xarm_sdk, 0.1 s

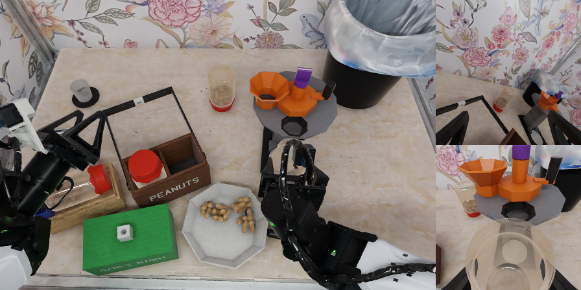R 284 -124 156, 95 -4 -31, -4 -100 -2, 72. L 323 256 257, 90 -43 8, -41 -75 52, 92. Camera 3 -1 710, 51 3 -86, 3 -100 -2
right.set_servo_cartesian([284.5, -123.6, 155.8, -176.3, -71.8, -6.0])
right.set_gripper_position(647)
left.set_servo_cartesian([323.2, 255.7, 256.8, 80.9, -58.4, 72.2])
left.set_gripper_position(819)

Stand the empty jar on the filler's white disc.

right.set_servo_cartesian([288.3, -130.5, 147.9, -180.6, -74.5, -5.5])
right.set_gripper_position(590)
left.set_servo_cartesian([320.0, 275.2, 251.2, 82.9, -57.0, 65.9])
left.set_gripper_position(818)
